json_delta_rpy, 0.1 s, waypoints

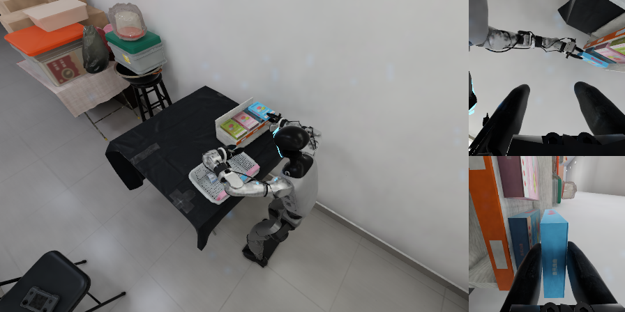R 367 -379 166, 100 -3 -2, 2 0 100, 24. L 279 65 314, -26 -92 -28, 89 -13 -43, 57. Camera -151 657 1172, 38 -50 -78, -79 -61 0

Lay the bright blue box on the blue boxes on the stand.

{"right": {"position": {"x": -0.5, "y": 0.1, "z": -13.7}, "rotation": {"roll": 0.6, "pitch": -0.2, "yaw": -0.4}, "grip": 0.25}, "left": {"position": {"x": -0.3, "y": -0.5, "z": 0.1}, "rotation": {"roll": 0.0, "pitch": -0.4, "yaw": -0.1}}}
